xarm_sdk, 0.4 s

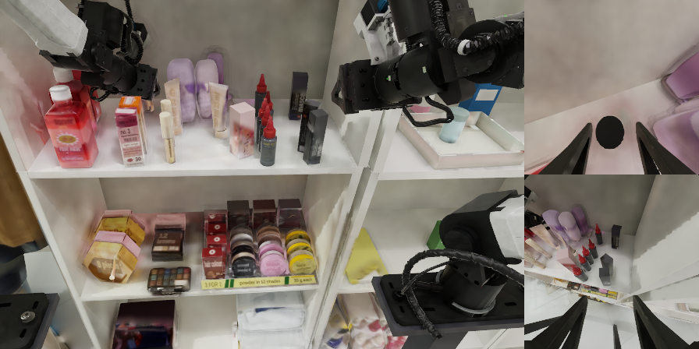R 260 -212 177, 81 17 -56, 21 -98 0, 60. L 538 165 59, 76 -25 -60, -33 -94 -2, 56. Camera -257 2 420, 79 -12 -61, -10 -99 5
right.set_servo_cartesian([260.2, -211.6, 177.5, -180.0, -55.9, 11.9])
right.set_gripper_position(547)
left.set_servo_cartesian([538.0, 165.2, 58.6, -178.4, -53.3, -20.5])
left.set_gripper_position(511)

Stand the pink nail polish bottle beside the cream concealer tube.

right.set_servo_cartesian([260.1, -211.7, 177.3, -180.0, -55.8, 11.9])
right.set_gripper_position(544)
left.set_servo_cartesian([542.7, 163.9, 39.2, -180.3, -52.1, -20.1])
left.set_gripper_position(503)
